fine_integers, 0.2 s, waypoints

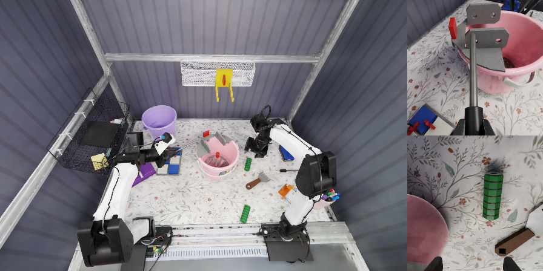R 344 -193 146, 10 14 -98, -36 -92 -17, 54. L 294 193 247, 47 -74 -48, -86 -51 -5, 16. Camera -141 71 878, 64 -2 -76, -2 -100 1
34435,-19301,14647,-29247,5643,-1062,5379,29396,19279,24692,20394,-11976,12394,1585

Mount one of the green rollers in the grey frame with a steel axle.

35161,-20760,12111,-30413,5822,-383,5410,29142,19325,23497,20533,-11765,11922,0
